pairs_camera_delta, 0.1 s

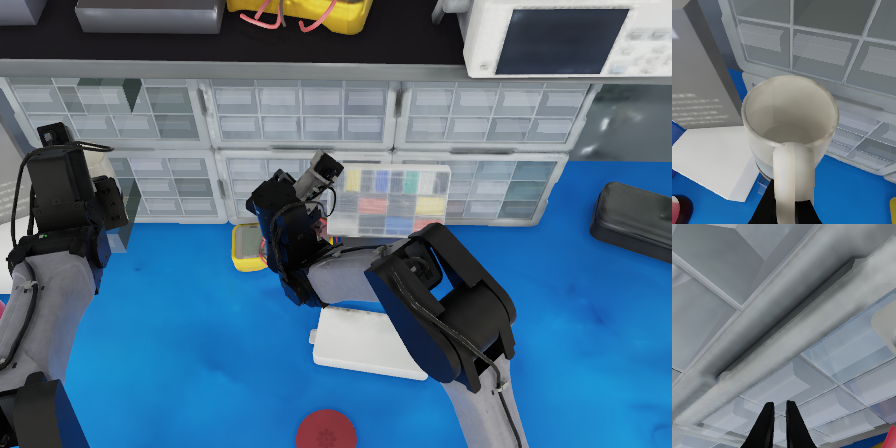R -87 -75 916, -11 -66 74, 70 48 53, 11. L -356 -41 798, -34 -31 89, 92 -29 26, 10. Camera 820, 1 -63 -78

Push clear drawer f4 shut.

R: grip=-1 | L: position x=+0 y=+0 z=+0 grip=-10
